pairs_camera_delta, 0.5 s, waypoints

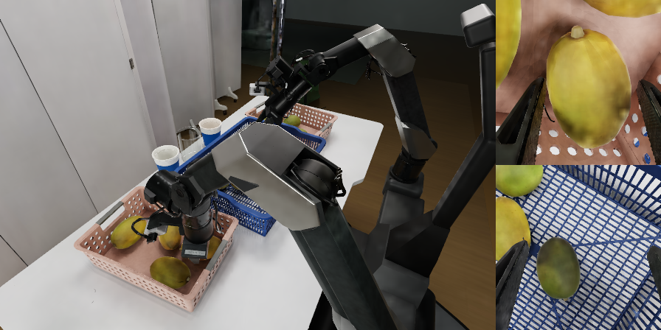R 29 -112 822, -66 63 41, 2 -53 85, 83. L -111 185 619, -9 62 78, 5 -78 63, 68. Camera 561, 0 -79 -62

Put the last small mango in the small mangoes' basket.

R: position x=-67 y=+78 z=-51 rotation rx=-6.3 ry=-1.1 rz=+2.1 | L: position x=+1 y=-1 z=+1 rotation rx=+0.1 ry=+0.2 rz=+0.1 grip=+1
